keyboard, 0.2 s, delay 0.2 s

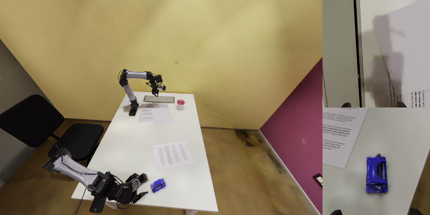R -98 758 198, 69 66 32, 41 2 -91, 71. L -42 730 1051, 26 96 13, -10 16 -98, 49. Camera 898, 0 66 75, 100 0 0

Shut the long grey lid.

esc
